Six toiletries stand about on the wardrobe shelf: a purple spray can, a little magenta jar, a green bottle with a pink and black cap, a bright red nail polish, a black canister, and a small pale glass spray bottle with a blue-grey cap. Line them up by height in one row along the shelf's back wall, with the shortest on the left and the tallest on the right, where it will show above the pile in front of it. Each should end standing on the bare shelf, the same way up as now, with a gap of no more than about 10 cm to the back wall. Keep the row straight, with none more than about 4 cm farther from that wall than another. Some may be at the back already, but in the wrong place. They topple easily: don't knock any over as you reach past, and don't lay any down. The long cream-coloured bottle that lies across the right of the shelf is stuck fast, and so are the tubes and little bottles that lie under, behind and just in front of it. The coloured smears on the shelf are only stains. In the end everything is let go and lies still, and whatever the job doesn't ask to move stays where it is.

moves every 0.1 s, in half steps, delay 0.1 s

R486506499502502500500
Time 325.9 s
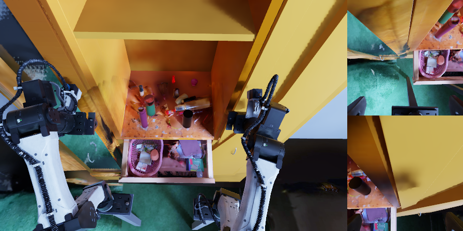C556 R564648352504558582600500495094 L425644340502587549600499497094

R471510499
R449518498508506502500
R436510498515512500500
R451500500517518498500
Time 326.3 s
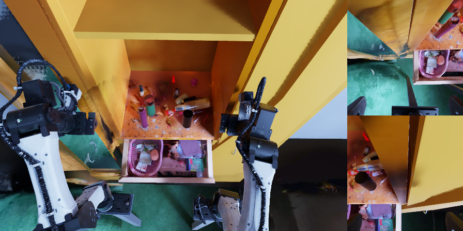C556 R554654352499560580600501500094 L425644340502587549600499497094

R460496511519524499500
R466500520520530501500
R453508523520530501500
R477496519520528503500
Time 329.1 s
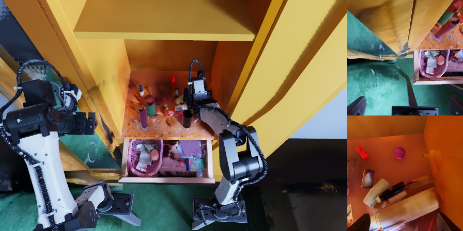C556 R532684408512562577599500485075 L425644340502587549600499497094

R498504576508496500500
R497504580508494500500
R498512598510494500500
R501508577508496500500
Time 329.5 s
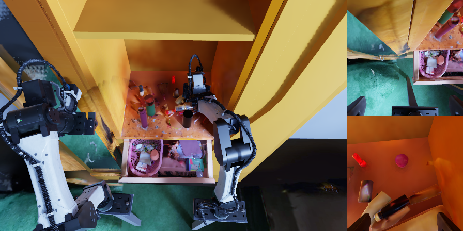C556 R531689418511562577599500486075 L425644340502587549600499497094

R502512573508496500500
R500510574508496500500
R500512582510496500500
R502516575508496500500
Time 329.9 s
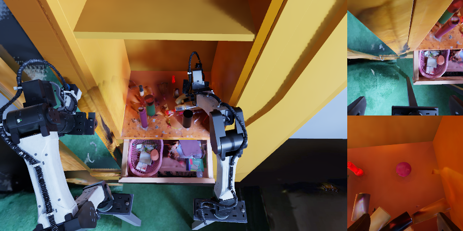C556 R531693428510562578599500487075 L425644340502587549600499497094

R502508550508496500500
R501504544508498500500
R500500541508498500500
R501502546508498500500
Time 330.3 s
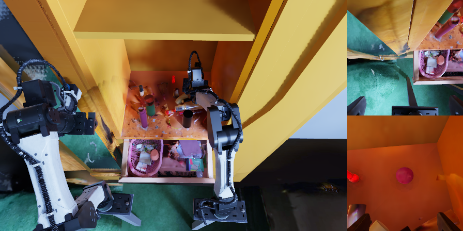C556 R532697432510563577599500488075 L425644340502587549600499497094

R504506540508498500500
R505506536508498500500
R504504534508498500500
R503500538508498500500
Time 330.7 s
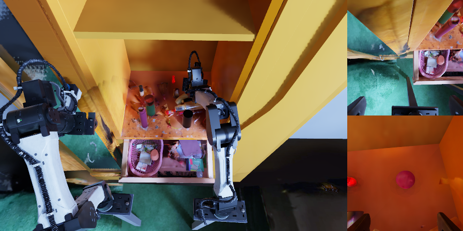C556 R532700435510563577599500488075 L425644340502587549600499497094

R501500537508498500500
R502498533508498500500
R503496528508498500500
R504494524508498500500
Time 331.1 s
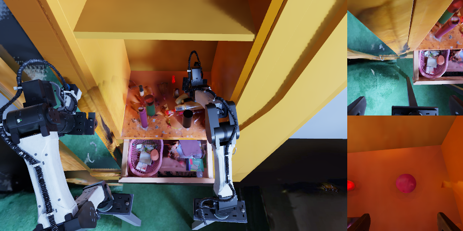C556 R532701437510563577599500488075 L425644340502587549600499497094

R502490523508498500500
R502490523508498500500
R503492521506498500500
R503492521506498500500
R503492521508500500500
R503492521506500500500
R503492521506500500500
R501494521506498500500
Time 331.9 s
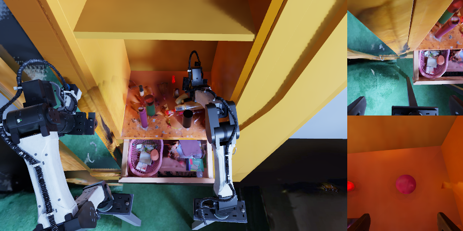C556 R532701437509562578599500488075 L425644340502587549600499497094

R501496519506498500500
R501496519
R501496519
R501496519
R501496519
R501496519
R502496517
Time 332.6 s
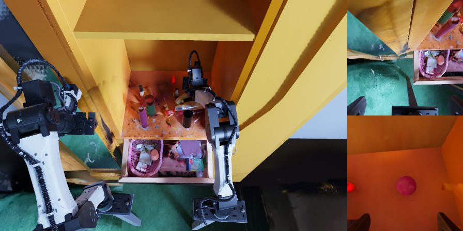C556 R532701438509561578599500488075 L425644340502587549600499497094

R503494511
R502494507
R499494504
R498496501
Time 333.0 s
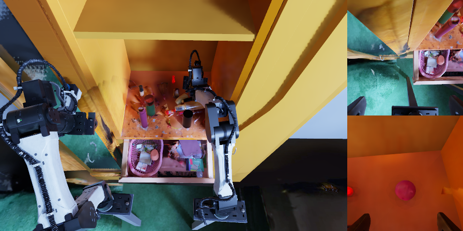C556 R533700439509560579599500488075 L425644340502587549600499497094

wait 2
R500506508
R504512517502502500500
R506534534
R510552544500502502500
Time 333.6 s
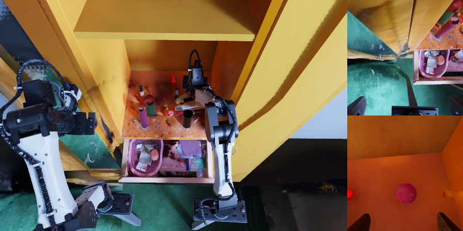C556 R533702442509559580599500488075 L425644340502587549600499497094

R508546533
R509546523496502501500
R506538518496500501500
R503534521496500501500
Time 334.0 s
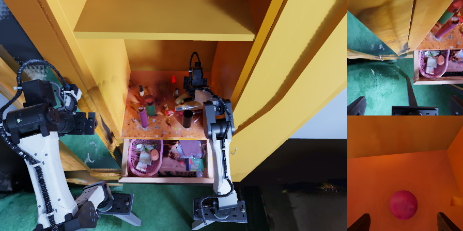C556 R534710448510560580599501487075 L425644340502587549600499497094

R503538513494500500500
R503534505492500500500
R504532501492500500500
R503528503492500500500
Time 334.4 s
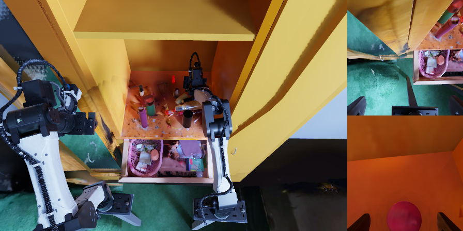C556 R534713451509559580599501487075 L425644340502587549600499497094

R503528503492500500500
R504530499490500500500
R502530492490500500500
R501526488488500499500
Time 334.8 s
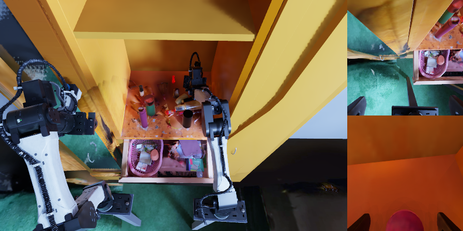C556 R535714453509559581599502487075 L425644340502587549600499497094

R500516490492500498500
R499506496497498497500
R499508496
R499508496
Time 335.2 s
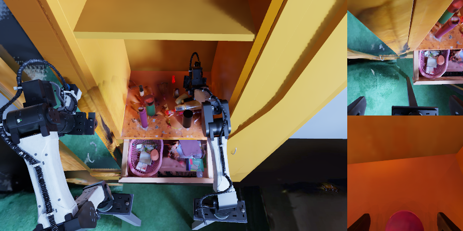C556 R535714453509559580599501488075 L425644340502587549600499497094

R499508496
R499508496
R499508496
R499508496
R499508496
R499508496
R499506496
R499506496
R499506496
R499506496
R499506496
R499506496
R499506496
R499506496
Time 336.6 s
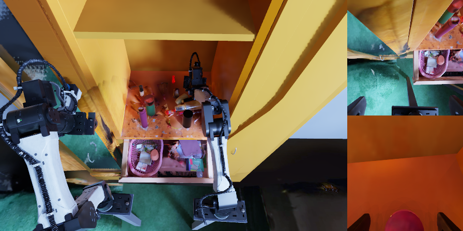C556 R535715453509559580599501488075 L425644340502587549600499497094

R499504498
R499504498
R499504498
R499504498
R499504498
R499504498
R499504498
R499504498
R499504498
R500504498498500500460
R500504498498500500460
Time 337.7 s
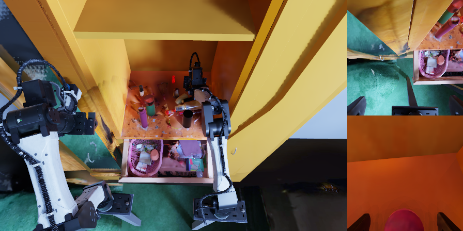C556 R535715453509559580599501488055 L425644340502587549600499497094

R500502498500500500467
R500502500500500500486
R500502498500500500487
R500502498500500500487
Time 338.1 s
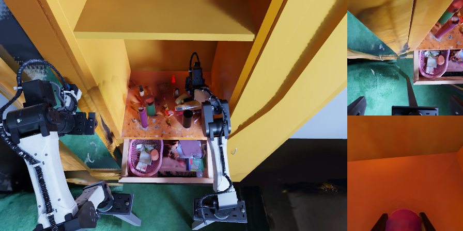C556 R535715453509560580599501488035 L425644340502587549600499497094

R500456500504500501487
R500410502508500500490
R483380494510498500490
R466350487510496500490
R471352491514496501490
R473360499518496502490
R465366483517494504490
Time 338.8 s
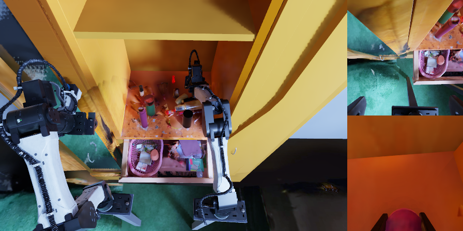C556 R533709450508562578599500489035 L425644340502587549600499497094

R459376459511490505490
R453380447509488504490
R444374443512486503490
R440374442514484503490
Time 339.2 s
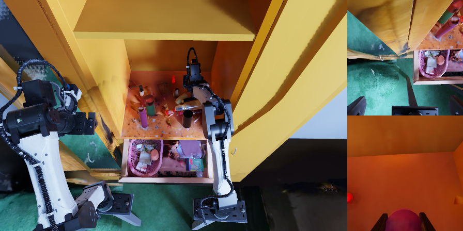C556 R528702443505564577600500493035 L425644340502587549600499497094

R443382438514484501490
R435374432518482502490
R426364424523480506490
R441376446523484506490
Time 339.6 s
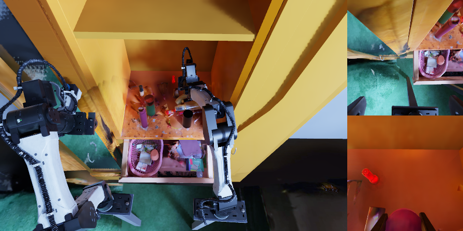C556 R520695432499565576600499502035 L425644340502587549600499497094

R444384453525486506490
R450396454523488506490
R450410438519486505490
R445408431522486503490
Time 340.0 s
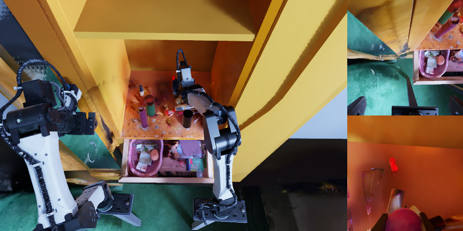C556 R512690423493564576600500509035 L425644340502587549600499497094

R446404429524488502490
R455404439526492502490
R459412442526494504490
R461422441525496508490
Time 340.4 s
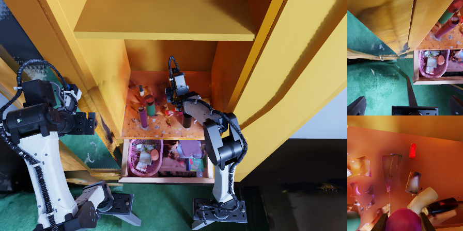C556 R503688410487564576598499518035 L425644340502587549600499497094

R462430437522496510490
R456438437521492514490
R453442439521490516490
R453450441520486517490
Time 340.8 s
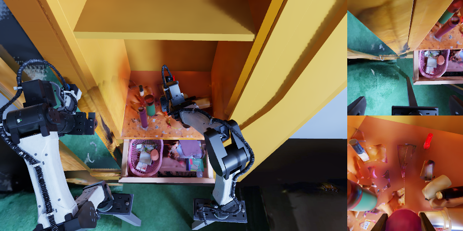C556 R496690398482565574597498525035 L425644340502587549600499497094

R461446457520490519490
R463456460520484517490
R463466458523478516490
R462480447521472514490
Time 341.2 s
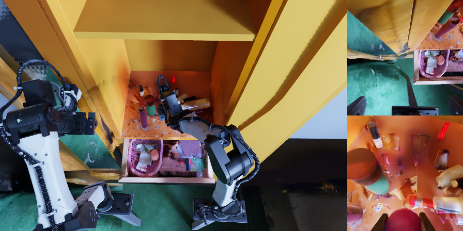C556 R493694389476565572595500532035 L425644340502587549600499497094

R462492453520470511490
R463498468520472511490
R467502477521472514490
R468492488519478513490
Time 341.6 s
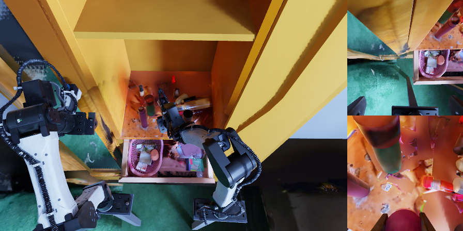C556 R491704381467566567590500544035 L425644340502587549600499497094

R473508501517482513490
R478520513516486510490
R484534515514490510490
R491530512513492507490
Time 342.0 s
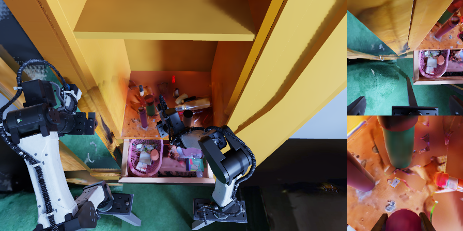C556 R489712379462566565586500551035 L425644340502587549600499497094

R490508516514494510490
R487488528518496511490
R487490526514498510490
R487492526513498507490
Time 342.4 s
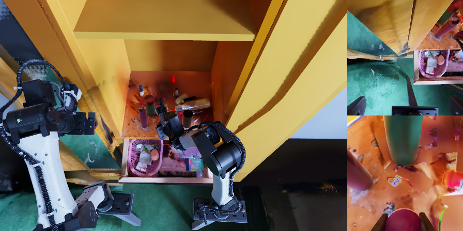C556 R487715381458562567585500552035 L425644340502587549600499497094

R488494524511498507490
R491494520507500506490
R495496513
R500500506
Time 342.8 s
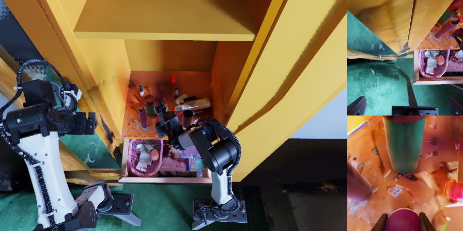C556 R485715384457559569585500553035 L425644340502587549600499497094

R501504502500500500490
R502510499496500499490
R505510497
R505510497
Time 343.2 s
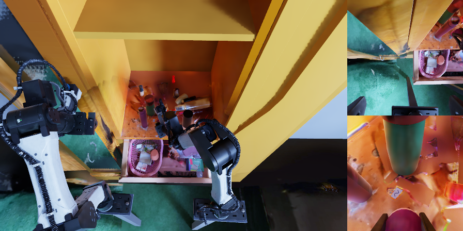C556 R485715384457558569585500553035 L425644340502587549600499497094

R505510497
R504510499
R505510497
R505510497
R505510497
R505510497
R503510497
R503510497
R505510497
R503510497
R503510497
R505510497
R503510497
R503510497
R503510497
R503510497
R505510497
R503508497
R503510497499502498522
R503510497499502498522
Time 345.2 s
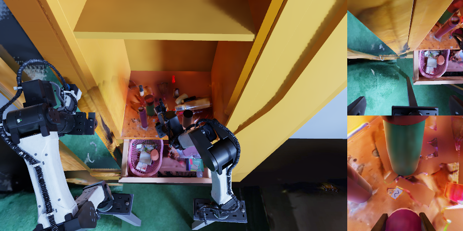C556 R485715384457559568585501553040 L425644340502587549600499497094

R505506497499502498516
R499486504
R499446506511502505500
R498414508515502508500
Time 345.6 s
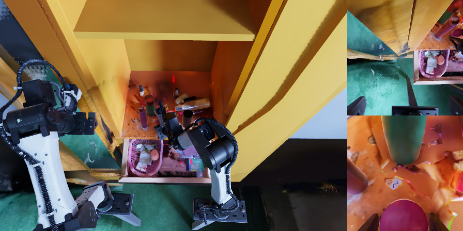C556 R486720382458563566585501553056 L425644340502587549600499497094

R499376506516502510500
R499340504518502511500
R498356508520502511500
R496350499520498511500
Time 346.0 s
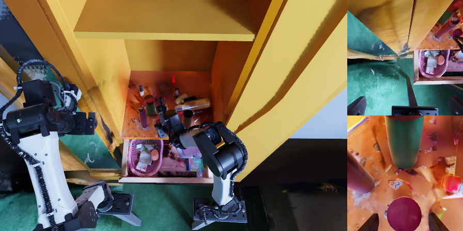C556 R487707381458561567585501553056 L425644340502587549600499497094

R500348484516494510500
R485338461517488513506
R480354472521488514506
R466364463523486514500
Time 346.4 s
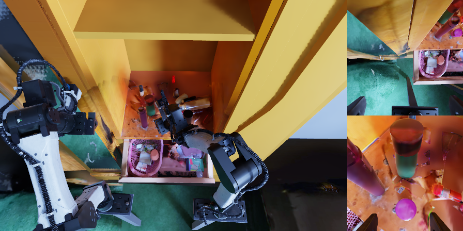C556 R488692378455557568584501555061 L425644340502587549600499497094

R457376450522484512506
R450362438523484514506
R455374464525488517505
R467402492523494516500
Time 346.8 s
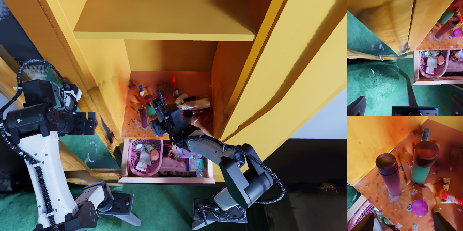C556 R481682370447554566578501562068 L425644340502587549600499497094

R477438509517500513500
R477452509516500510500
R474456512516500512500
R471454515517500513500
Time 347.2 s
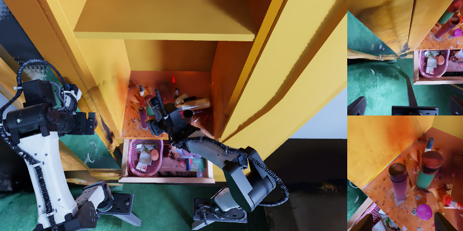C556 R480683370447554565578501563068 L425644340502587549600499497094

R470448519519500515500
R470438519521500516500
R473432518523500516500
R476428515523502516500
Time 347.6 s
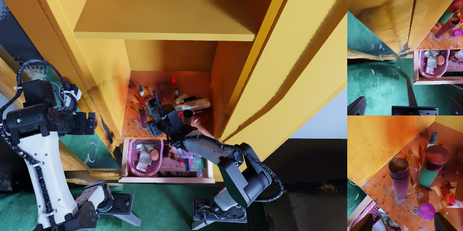C556 R479685371447555564578501563068 L425644340502587549600499497094

R478428513523502516500
R480430514521502516500
R483432516521502516500
R483432516521502516500
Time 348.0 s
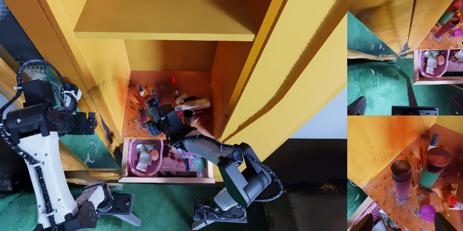C556 R478685371446555564577501564068 L425644340502587549600499497094

R484432515521502516500
R484432515521502516500
R484432515521502516500
R484432515521502516500
R484432515521502516500
R484436513519502513500
R489444512516502512500
R494456507512502509500
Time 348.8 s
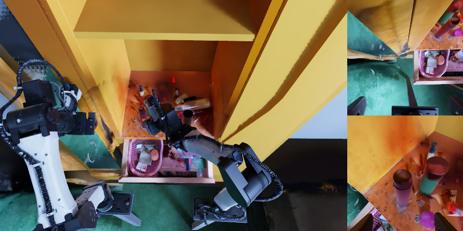C556 R476681372444549567577500564068 L425644340502587549600499497094

R499468504509502506500
R501472502507502506500
R501472502507502506500
R501472502507502506500
R501472502507502506500
R501472502507502506500
R501474502507502506500
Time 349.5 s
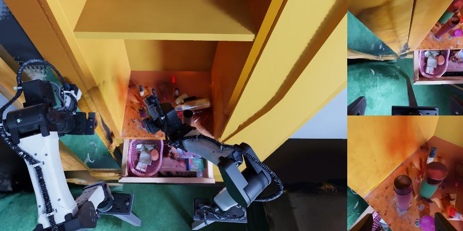C556 R476680372444548567577500564068 L425644340502587549600499497094

R502474500505502503500
R502476500505502503500
R502476500505502503500
R502476500505502503500
R494500509501502502500
R485524517500502500500
R469542533
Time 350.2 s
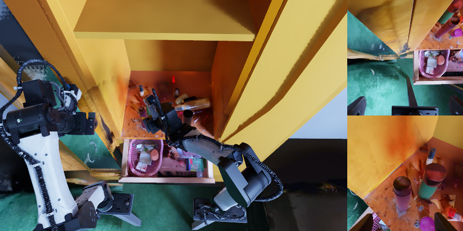C556 R475679373444547568577500563068 L425644340502587549600499497094

R456560543500500500500
R463550534
R469538533
R473524532507502506500
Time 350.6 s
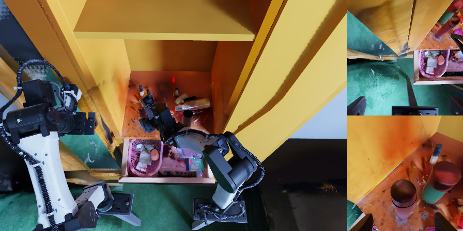C556 R471689378445549567577500564068 L425644340502587549600499497094

R475524535507502506500
R481530528
R486524521
R487518519
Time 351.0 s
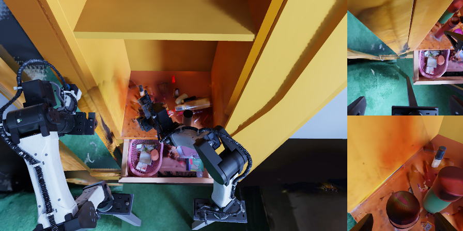C556 R467692382444547568577500564069 L425644340502587549600499497094

R489518518
R490522516
R492526515
R495524511
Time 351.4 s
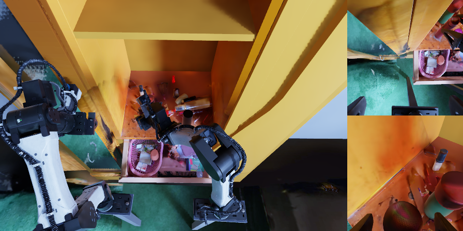C556 R466693384443545569577500564069 L425644340502587549600499497094

R498518508
R499514506
R501508504
R501502504500502500500
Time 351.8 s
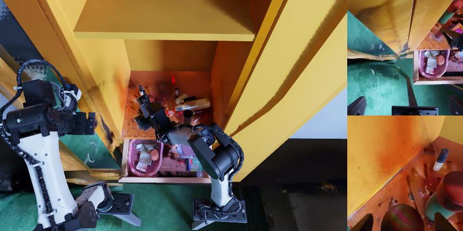C556 R465693385443545569577500564069 L425644340502587549600499497094

R501504504
R501504502
R501504502
R501504502
R501504502
R501504502
R501504502
R501504502
R500504502
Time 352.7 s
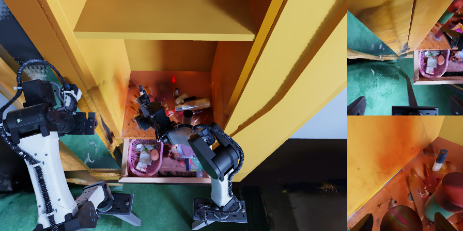C556 R465693385444545570578499563069 L425644340502587549600499497094

R500504502
R500506502
R500506500
R500508500
R500508500
R500508500
R500508500
R500508500
R500508500
R500506500
R500504500
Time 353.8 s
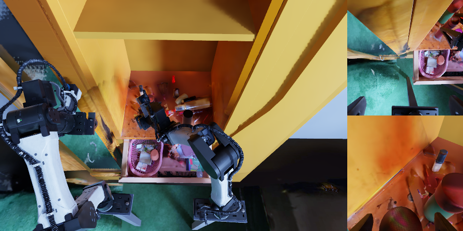C556 R465694385444545570578500563069 L425644340502587549600499497094

hold
hold
R502502500500500500460
R500502500500500500460
